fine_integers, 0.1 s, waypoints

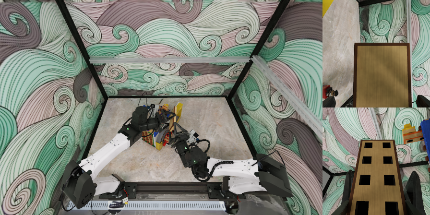R 239 -3 298, 92 35 15, 5 28 -96, 63. L 288 10 296, 38 -89 -25, -3 -28 96, 95. Camera -116 52 876, 65 1 -76, 0 -100 -1
23913,-270,29763,-10953,9737,-7877,6313,28763,961,29624,18205,2401,3813,9466

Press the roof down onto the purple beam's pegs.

23918,-222,29689,-10981,9720,-7876,2267,28897,921,30023,18056,2306,3984,9600
